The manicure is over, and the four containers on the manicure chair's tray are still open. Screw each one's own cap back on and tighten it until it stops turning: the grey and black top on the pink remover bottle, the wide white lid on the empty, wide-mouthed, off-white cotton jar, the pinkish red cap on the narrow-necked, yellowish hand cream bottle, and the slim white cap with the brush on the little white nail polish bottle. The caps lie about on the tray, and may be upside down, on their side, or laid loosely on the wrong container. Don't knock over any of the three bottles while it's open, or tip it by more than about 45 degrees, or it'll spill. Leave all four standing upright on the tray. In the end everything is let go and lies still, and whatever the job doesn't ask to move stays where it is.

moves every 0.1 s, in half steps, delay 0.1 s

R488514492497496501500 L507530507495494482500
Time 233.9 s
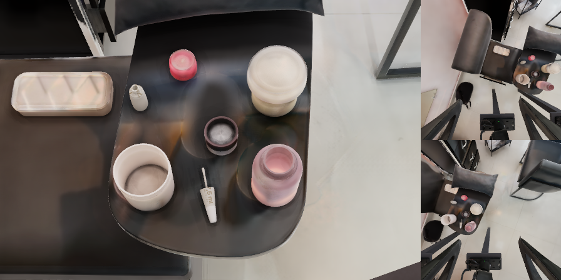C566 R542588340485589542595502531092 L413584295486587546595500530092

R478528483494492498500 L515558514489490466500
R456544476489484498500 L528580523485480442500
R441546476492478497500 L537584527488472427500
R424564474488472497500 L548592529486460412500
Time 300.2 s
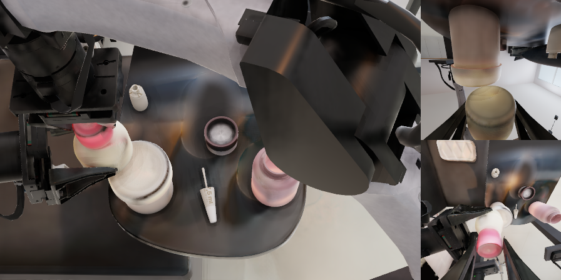C566 R459638316504600502600496491040 L461651316596518520480501598064

R496490495496630507500 L494502501
R494490494496582507500 L496502499
R494490494496546507500 L496504499
R493490493496528507500 L496504499
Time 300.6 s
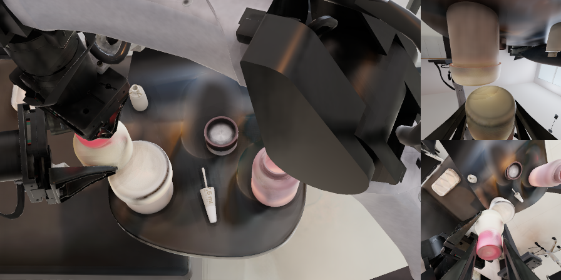C566 R460638316504600501578498437040 L461650316596518520479501598064

R493490493496518507500 L496504499
R493490493494510506500 L498504499
R494490494494506506500 L498504499
R493492496497502505500 L498504499
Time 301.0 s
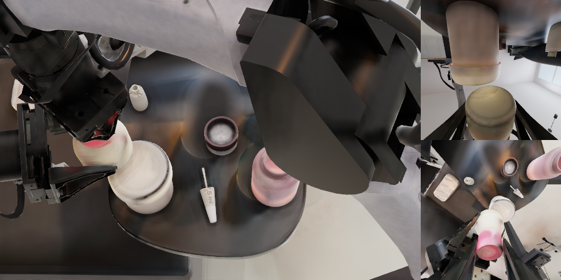C566 R460638316504600501573498431039 L461650316596517521479501598064

R494492494 L498504499
R495492497 L501504498
R495492497 L501504498
R495492497
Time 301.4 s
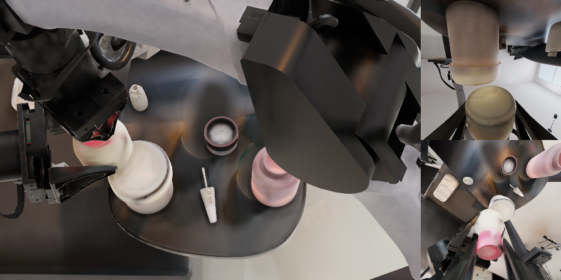C566 R460638316503600500572498430039 L461650316596517521479501598064

R495492497 L498504499
R496492495 L499504497
R496494495 L501504498
R498494496 L501506498
R498494496 L501504498
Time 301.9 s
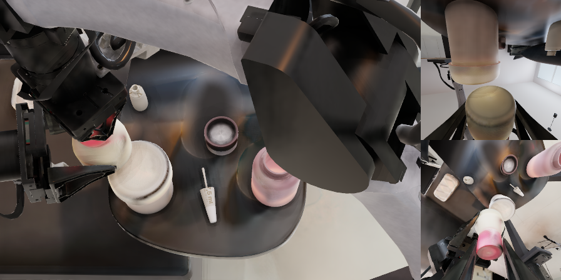C566 R459638316503600500572498430039 L461650316596517521479500598064

R498494496 L498504499
R498494496 L498504499
R497494498 L500504500
R497494498 L501504498
R498494496 L501504498
R498496496 L498504499
R498496496 L498504499
R499496497 L499504497
R498496499 L501504498
R499488497499498502504 L501504498
R501480498 L501504498
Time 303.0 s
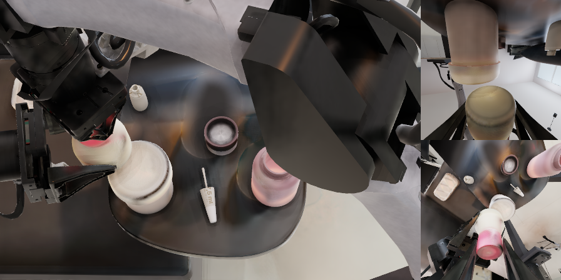C566 R459638316503600500572498431039 L461650316596517521478500598064

R500480500 L498504499
R497482501 L499506497
R498486499 L501508496
R498486499 L501510496
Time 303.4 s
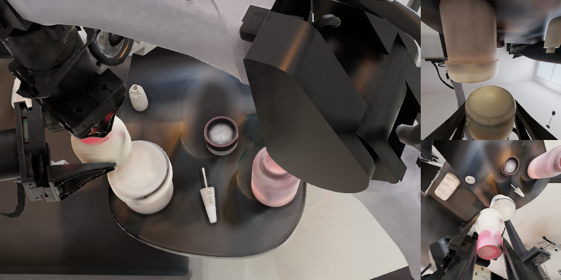C566 R459637317502600500573498432038 L461649317596515522477500597064

R498486499 L501510496
R499488497 L500512493
R499492497 L500514493495504504490
R499494497 L501516491495504504490
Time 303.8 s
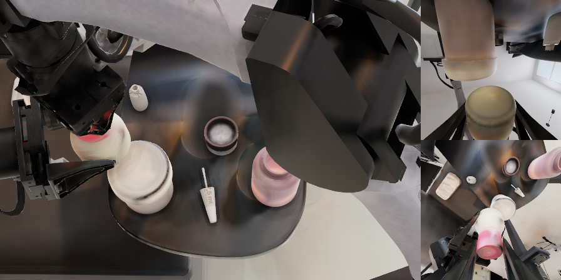C566 R459636317502600500573499432038 L461648317596515523477499597064

R498494496 L501518491495504504490
R498496496 L501518491494504506490
R499496494 L501518491494504506490
R499498494 L500520488492504505490
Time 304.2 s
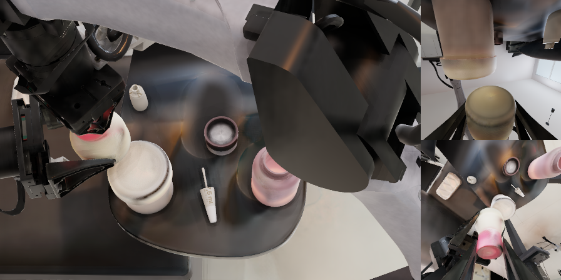C566 R459636317502600501573499432038 L461647318596514524476499597064

R501500496 L500520488492504505490
R501500496 L502520489492504505490
R501500496 L502520489492506505490
R501498496 L500520488491504506490
R501500496 L499522490494504506490
L502520489492504505490
R501500496 L502520489492504505490
R501500496 L502520489492504505490
R501500496 L500520488492504505528
L502520489491504503528
L502520489492504505523
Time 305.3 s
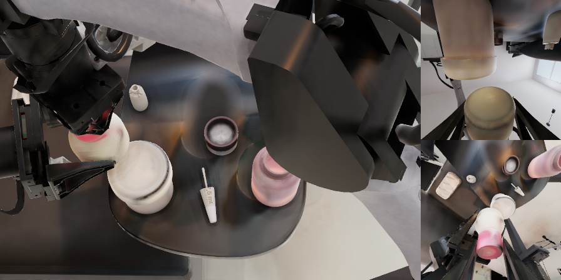C566 R458635315499600497573499432038 L461648317596515523477499597079

R516510523510502492500 L503514492494502501500
R520518528509502489500 L502508494
R520516528509502489500 L501506496
R539516532509494489500 L480502494498492499500
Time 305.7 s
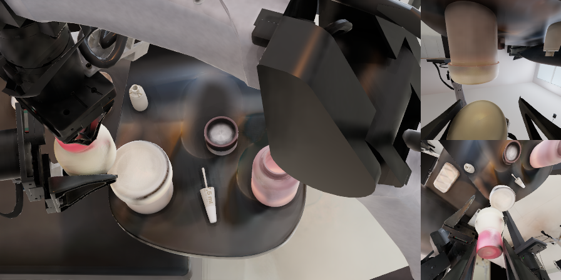C566 R456633313496600495573499432038 L461650317596518521478501598091

R556514534509486489500 L458498492500484500500
R577510547508472491500 L428498496500474500500
R583502559510460495500 L407494504503466499500
R600502574511446498500 L415492509504470501500
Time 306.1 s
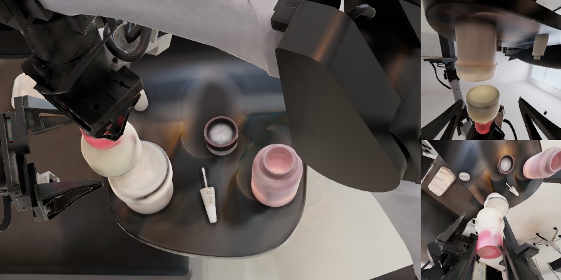C566 R466635316500600494578497438038 L451651316593518532467503594091

R615506584509436497500 L430492509504476501500
R630510590508426495500 L461490508504486501500
R635512593509420494500 L478490507504492501500
R637514590509418494500 L491490506
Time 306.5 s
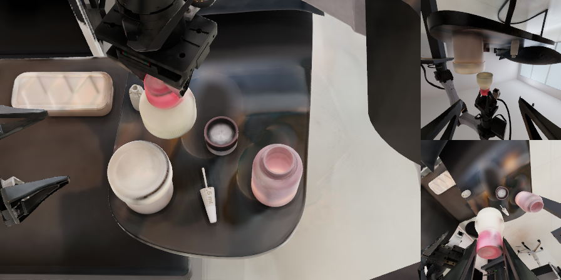C566 R485635329498600495592500461038 L444652317590518540459502591091

R639514588509416494500 L492488505
R635544578503418492500 L492488505
R632576569498422489500 L492488505
R596616539496438488500 L492488505
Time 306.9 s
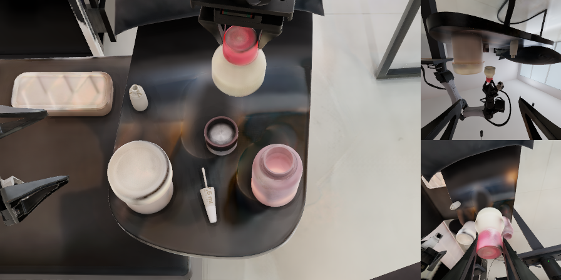C566 R505639343497600497600503492038 L444652317590518541458502591091

R562640514493454488500 L495488504
R533636500492470487500 L497488505
R519622496492482487500 L498490503
R517596496494488491500 L498492503
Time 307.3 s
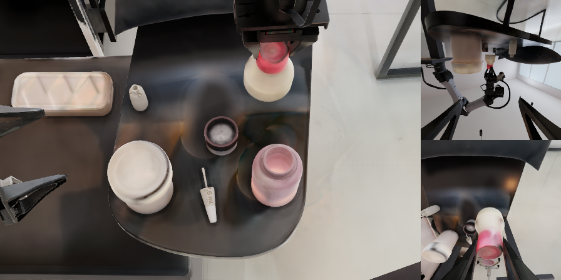C566 R510654347497600499600503508038 L443652317589517542457502590091

R519580493494492491500 L499492502
R519556493494494491500 L499494502
R517536496497496491500
R516528498497498491500
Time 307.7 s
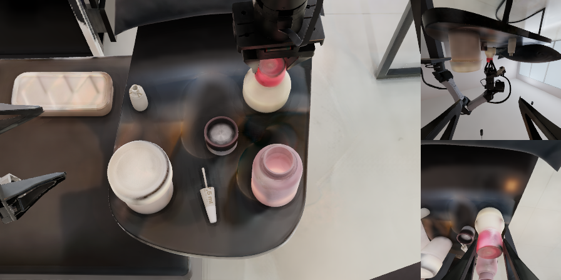C566 R510661347497600499599503511038 L443651317589517542457501590091

R516528498497498491500
R516528498495498492500
R516528498495498492500
R516528498497498491500
R516528498497498491500
R516526498495498492500
R514520497497498493500
R510510499
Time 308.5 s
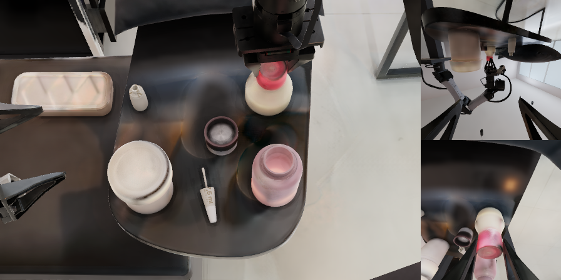C566 R511664347500600498599501512038 L443651317589517542457501590091

R507504500
R507504500
R507504500
R507504500
R506504499
R506504499
R506504499
R506504499
R506502499
R506502499
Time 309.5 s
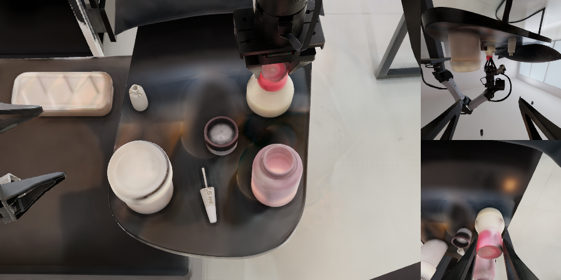C566 R511664347499600498599501513038 L443651317589517542457501590091

R506502499499502497518
R506502499499502497518
R500500500500502500511
R486494500
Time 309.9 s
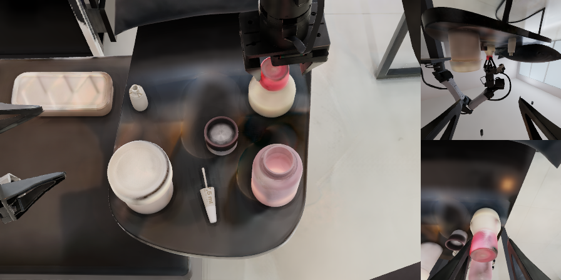C566 R514665347503600498599497512055 L443651317589517542457501590091

R484494499498500506500
R486494500498500506500
R481466507502500508500
R477438516508500510500
R460426517506500509500
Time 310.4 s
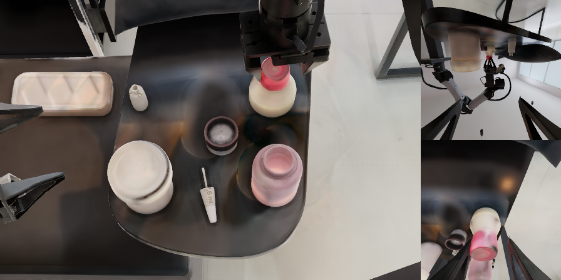C566 R514664347503600497599497512055 L443651317589517542457501590091

R444422513505500508500
R396448506506502506500
R358480498504502505500
R333508489501508506500
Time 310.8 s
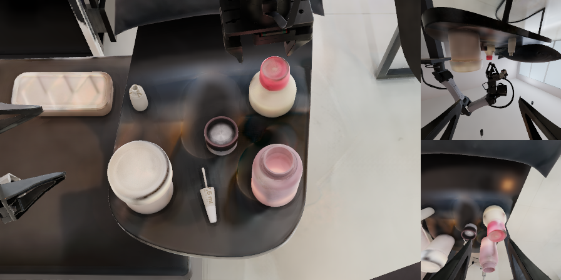C566 R504655349503600499599497513055 L443651317589517542457501590091

R333520485498514503500
R344514487499520504500
R353508490503524507500
R381504489501524506500
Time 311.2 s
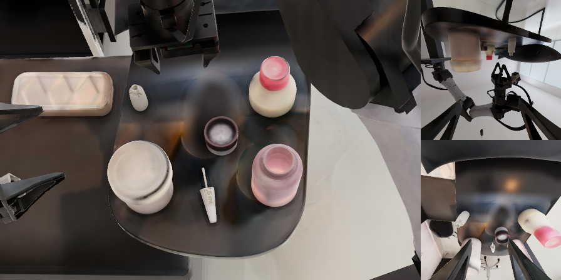C566 R478659347503600499599497512055 L443651317589517542457501590091

R403504487499522504500
R442500491499516504500
R468498494499510504500
R484494495499506504500
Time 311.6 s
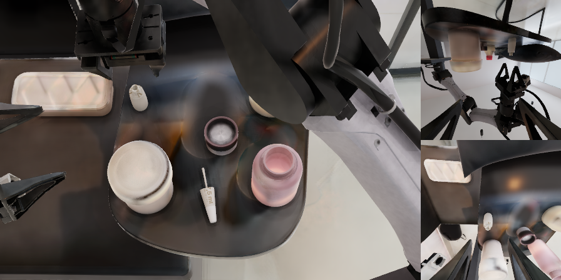C566 R465661345502600499600498504055 L443651317589517542457501590091

R486494496
R486496496
R489496495
R488496497
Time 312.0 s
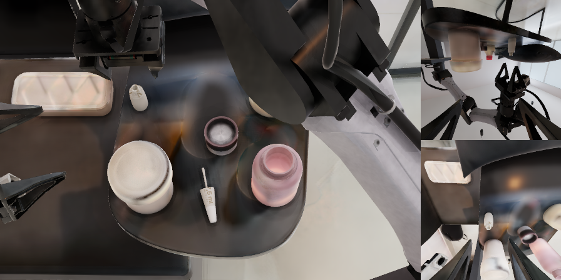C566 R465660345502600499600498501055 L443651317589517542457501590091

R491496496
R493498496
R497500498
hold
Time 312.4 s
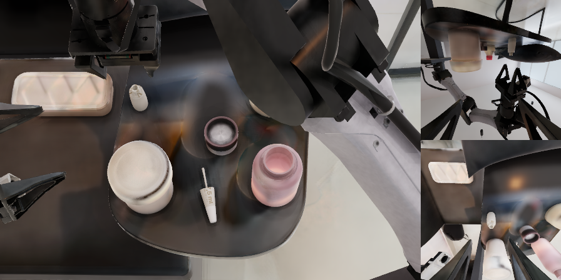C566 R463660345501600499600499501055 L443651317589517542457501590091

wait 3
R510530492496500495495
R519560486494500491495
R520576484494500491494
R518584488494500494494
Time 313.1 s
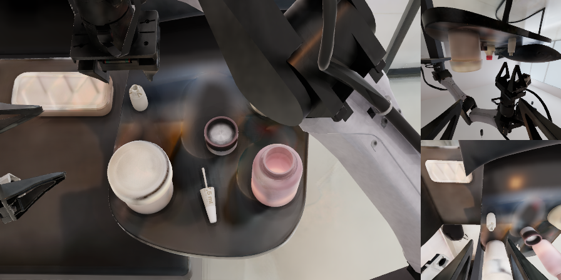C566 R464664344502600498600498501051 L443651317589517542457501590091

R513564492498500496494
R509546494499500497494
R504518498500500500500
R500502500502500501500
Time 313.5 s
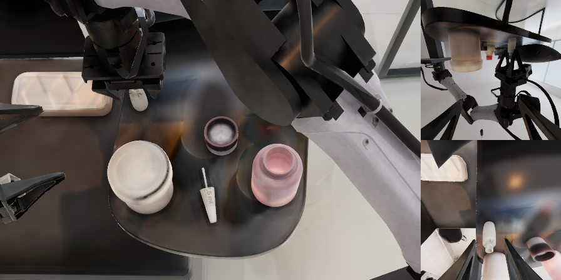C566 R464673344502600498600498501043 L443651317589517542457501590091

hold
hold
hold
hold
R504500498
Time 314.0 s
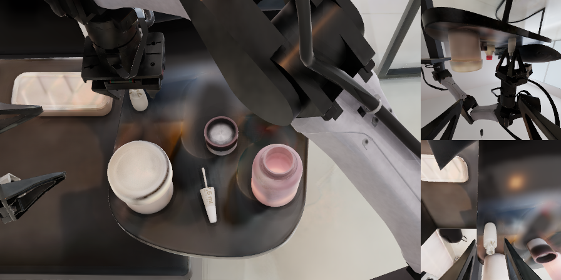C566 R464673344502600498600498501042 L443651317589517542457501590091

R504498498
R501494498
R500492500
R499492502
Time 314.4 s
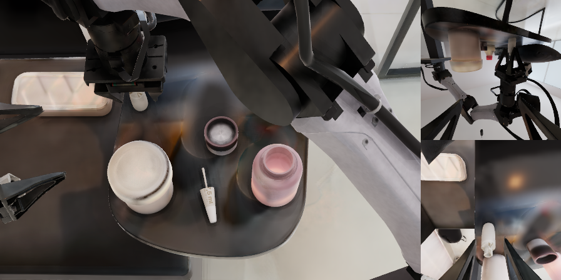C566 R465674343503600497600497501042 L443651317589517542457501590091

R498492503
R496490502
R496490502
R496490502
R496490502501500503495
R496490502501500503495
R498490503501500503494
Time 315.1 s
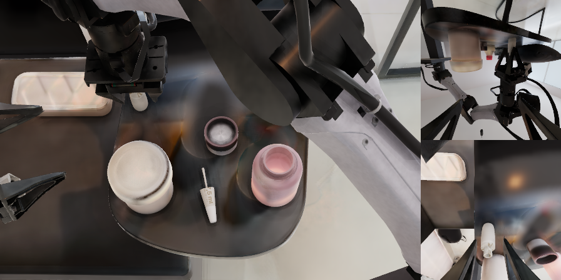C566 R465674343503600497600497501039 L443651317589517542457501590091

R498492503502500501494
R498494503502500501494
R499496502502500501494
R499498502502500501494
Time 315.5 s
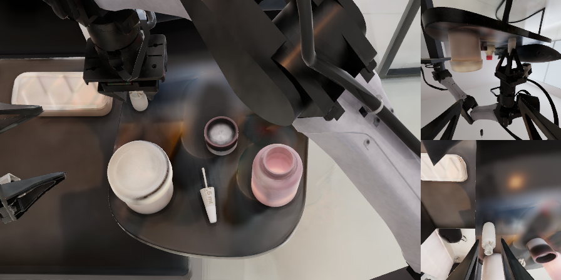C566 R464673344502600498600498501031 L443651317589517542457501590091

R499498502500500500494
R502502501500500500494
R501504498500500500494
R503504499500500500494
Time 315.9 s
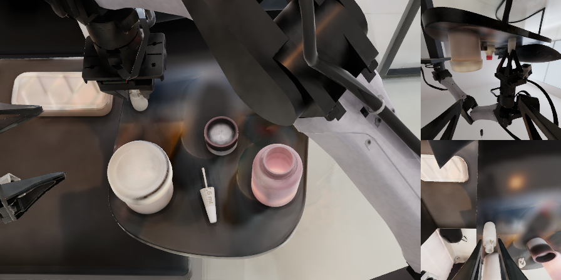C566 R464673344501600498600499501022 L443651317589517542457501590091

R503504499498500499494
R503504499498500499495
R503504499498500499495
R504484498500500500507
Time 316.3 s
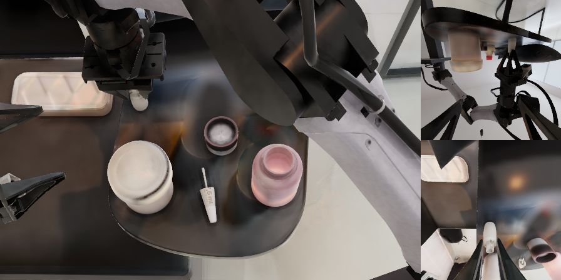C566 R464673344501600499600499501020 L443651317589517542457501590091

R503466495
R503444481501498503500
R500428467501494506500
R493416441501488510500
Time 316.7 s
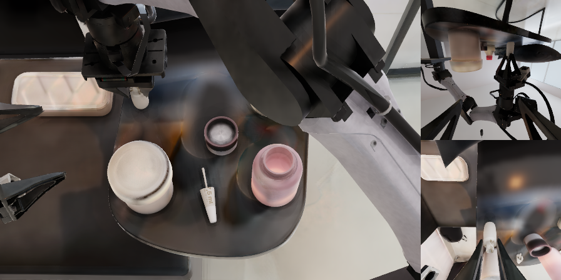C566 R465668343501600499600499502020 L443651317589517542457501590091

R487412417498484513500
R482414403496480517500
R480414399495478518500
R485432406495478516500
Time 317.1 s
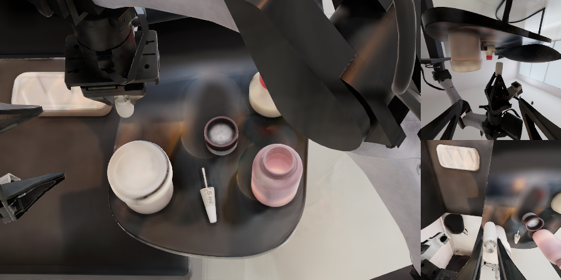C566 R463653330493600499599507510020 L443651317589517542457501590091

R487448413494480513500
R493486434495484508500
R495516453494488506500
R496524476496492502500
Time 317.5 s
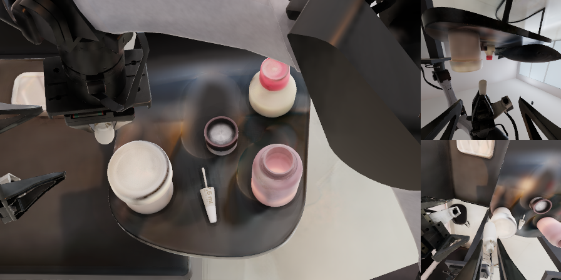C566 R460644318485599497597515519020 L443651317589517542457501590091

R500518488497494498500
R497506493
R496506495
R496506495
R496506495
R498506496
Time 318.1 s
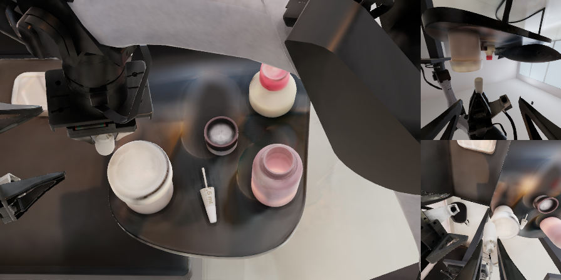C566 R460646316485599496597515521020 L443651317589517542457501590091

R498506499
R498506499
R500504500
R500504500
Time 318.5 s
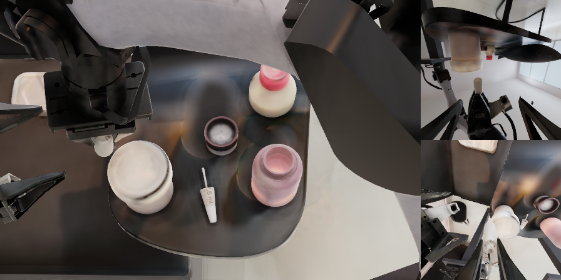C566 R460646315485599495596516522020 L443651317589517542457501590091

R499504502
R500504500
R499504502
R499504502
R500504500
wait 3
L517502496498506499495
L534502491498510499495
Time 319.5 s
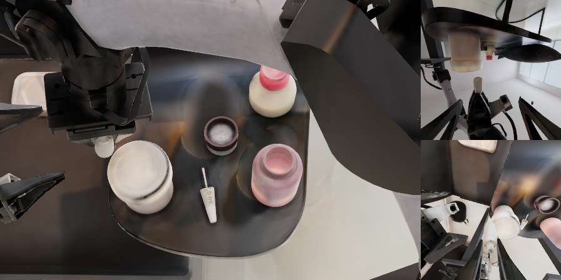C566 R460647315485599495596515522020 L443650317589517542457501590090

L555506493500518500490
L575508494500526500490
L582510499502528501490
L577510503502528501490
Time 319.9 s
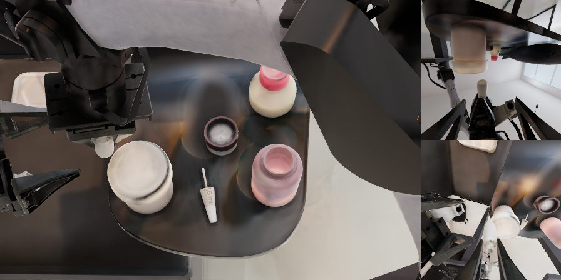C566 R460647315485599495596515522020 L450650317592517534465502594077

L559510505502522501490
L547510504500518500490
L532512495497512498490
L523510491497508498490
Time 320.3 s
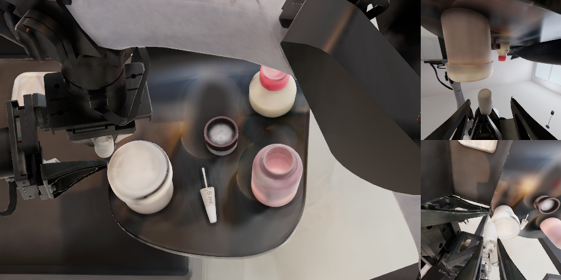C566 R460647315485599495596515522020 L459650318596518524476500597062

L514510493498504499490
L512512493498504499493
L512512493
L512510493
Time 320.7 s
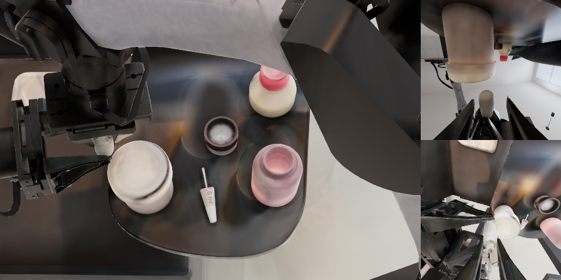C566 R460647315485599495596515522020 L459650318596517523477501597050

L512510493
L510510495
L508508495
L505504496
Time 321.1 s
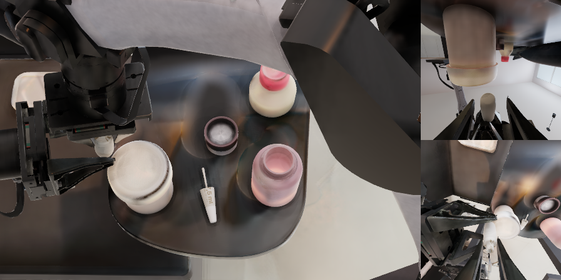C566 R460647315485599495596515522020 L461651317596517521478501598050

L501502498
hold
L501502498500500500460
L501500498500500500460
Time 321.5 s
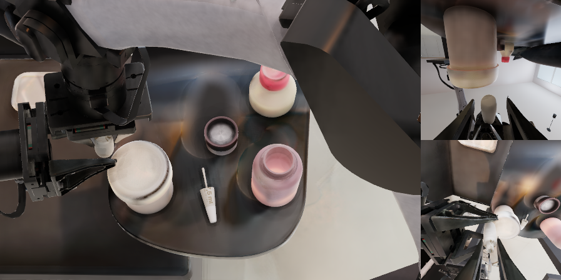C566 R460647315485599495596515522020 L461651317596517521478501598029

L501500498500500500471
L500500500500498500478
L500500500500498500478
L500498500500500500478
